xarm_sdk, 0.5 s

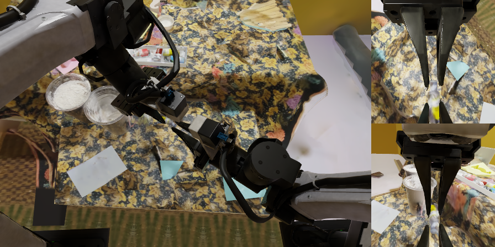R 241 39 138, 59 81 -5, 81 -58 11, 10. L 266 73 143, -30 -47 -83, -80 60 -6, 10. Camera 71 40 562, 39 -3 -92, -3 -100 2
right.set_servo_cartesian([241.3, 39.3, 137.8, 112.5, -82.9, 121.6])
right.set_gripper_position(88)
left.set_servo_cartesian([266.1, 73.1, 143.4, -176.1, -33.5, -129.3])
left.set_gripper_position(92)

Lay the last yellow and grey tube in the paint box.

right.set_servo_cartesian([241.4, 39.3, 138.2, 235.1, -85.0, -1.5])
right.set_gripper_position(61)
left.set_servo_cartesian([267.9, 72.0, 149.8, -174.7, -33.9, -129.8])
left.set_gripper_position(52)
